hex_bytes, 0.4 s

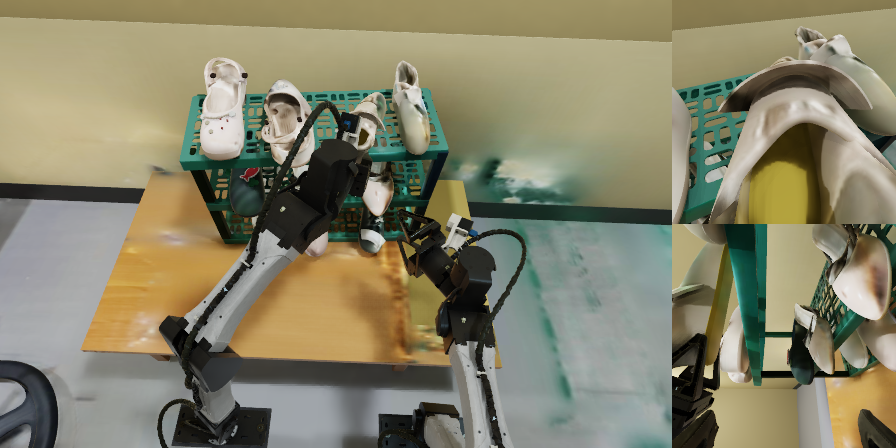R 146 657 426, -53 8 84, 14 99 -1, 93. L 38 553 531, 28 30 91, 95 3 -30, 58. Camera 998, 1 83 55, 100 -2 0

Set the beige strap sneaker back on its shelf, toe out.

80080080080080080000A8848315BB5618608FED2F
